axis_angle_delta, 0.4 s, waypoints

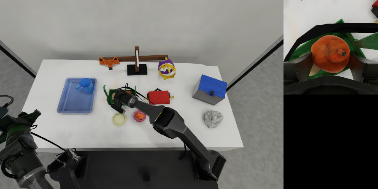R 386 97 55, 43 -1 -90, -49 -84 -23, 71. L 153 472 332, 57 64 -52, -74 67 1, 28. Camera -4 5 859, 46 -1 -89, 2 -100 2

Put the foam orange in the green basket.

right position: 0.3 -0.1 -0.2; rotation: 0.08 0.12 -0.99 0.4; gripper: 9.5
left position: 0.0 0.0 0.0; gripper: 2.8
